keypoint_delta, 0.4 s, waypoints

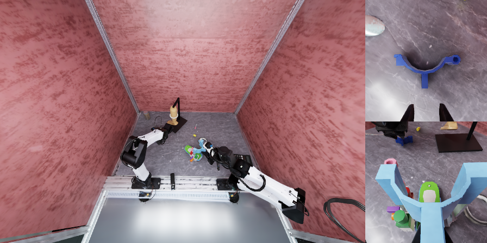R 159 696 303, -64 51 58, 66 -3 75, 14. L -197 808 461, -37 87 32, 66 0 75, 28. Camera 873, 1 77 64, 100 -1 0

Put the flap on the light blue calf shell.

R495500498497496496477498476 L499502500499499503493497496
